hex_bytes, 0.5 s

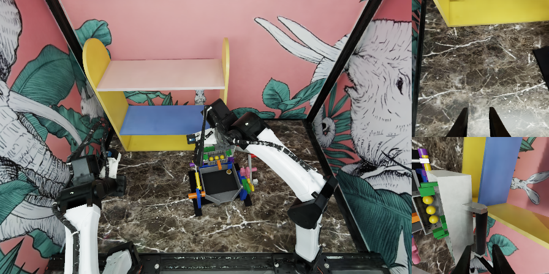R 41 562 483, -13 74 66, -14 -67 73, 23. L -308 661 346, 2 80 60, 100 1 -5, 23. Camera 878, 0 77 64, 100 0 0

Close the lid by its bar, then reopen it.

7FF803802800800800BF88088058038097F4803BE8
